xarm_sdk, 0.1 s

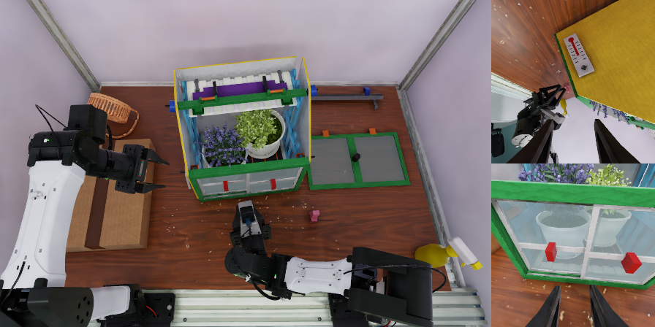R 236 13 109, 96 17 -24, 18 -98 4, 34. L 280 205 248, 14 -62 -77, 93 -18 32, 49. Camera 9 11 875, 42 0 -91, -2 -100 -1
right.set_servo_cartesian([235.8, 12.8, 109.5, 169.5, -75.8, 20.7])
right.set_gripper_position(316)
left.set_servo_cartesian([280.1, 204.8, 247.6, 157.5, 33.8, 66.1])
left.set_gripper_position(448)

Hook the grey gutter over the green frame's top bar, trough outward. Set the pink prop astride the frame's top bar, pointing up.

right.set_servo_cartesian([226.7, -34.9, 118.6, 169.1, -71.7, 22.1])
left.set_servo_cartesian([269.0, 196.2, 258.9, 150.6, 27.5, 55.5])
left.set_gripper_position(386)
